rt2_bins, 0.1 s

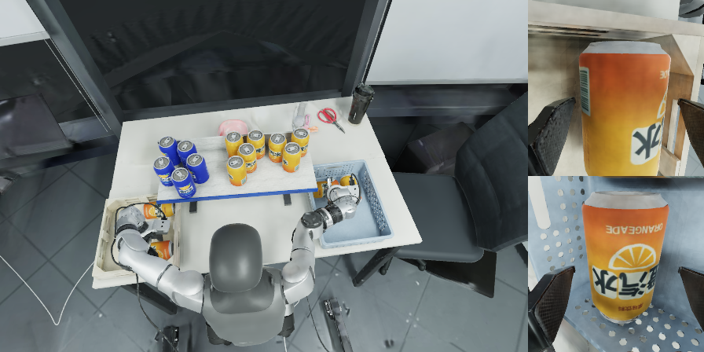R 388 -336 63, 61 0 -79, -79 -4 -61, 80. L 215 309 53, -34 -29 -89, -93 -3 37, 80. Camera -177 -47 1070, 55 -3 -84, -9 -100 -2

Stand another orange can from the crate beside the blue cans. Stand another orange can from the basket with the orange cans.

0 131 129 124 128 128 128 14 127 130 125 128 128 128 14
